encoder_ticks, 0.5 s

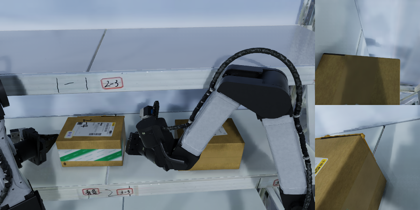R joints 66 114 48 45 35 37, 288 88 78, 84 46 -30, 32 -86 -40, 0. L joints 35 93 15 48 67 -61, 306 336 77, 81 -55 -20, 15 -13 98, 0. Camera -346 50 573, 86 -6 -51, -7 -100 0
2794,3350,2600,2556,2446,2472,0,2450,3110,2218,2597,2806,1359,0

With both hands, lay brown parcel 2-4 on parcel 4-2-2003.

2788,3375,2613,2563,2455,2462,0,2452,3115,2219,2594,2794,1362,0
